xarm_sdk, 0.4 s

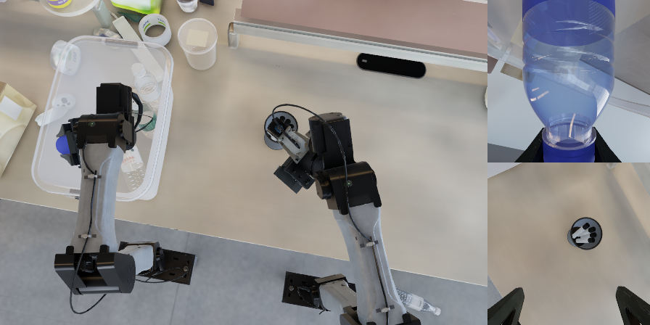R 295 -79 269, 38 32 -87, 84 -51 18, 92. L 222 423 272, -10 85 -51, -88 -32 -36, 40. Camera 60 -4 1064, 24 4 -97, 17 -98 0
right.set_servo_cartesian([295.2, -79.2, 269.1, 168.2, -27.9, 64.2])
right.set_gripper_position(847)
left.set_servo_cartesian([222.4, 423.2, 271.5, -144.8, 51.5, -41.2])
left.set_gripper_position(367)

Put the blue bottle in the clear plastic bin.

right.set_servo_cartesian([295.2, -79.2, 269.4, 168.1, -27.9, 64.3])
right.set_gripper_position(850)
left.set_servo_cartesian([226.6, 437.2, 211.7, -179.9, 65.2, -76.7])
left.set_gripper_position(268)
